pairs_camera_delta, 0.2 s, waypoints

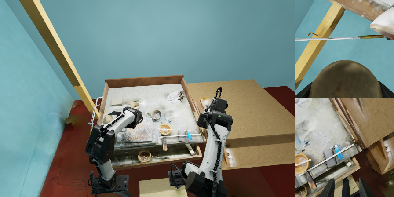R 334 146 692, 22 26 94, 91 30 -30, 36. L -252 149 779, -90 0 43, -8 98 -16, 84. Camera 878, -1 -68 -73

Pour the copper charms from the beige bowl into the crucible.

R: position x=+0 y=+0 z=+0 grip=+1 | L: position x=+9 y=-17 z=+31 rotation rx=+17.8 ry=+3.9 rz=-14.7 grip=-16
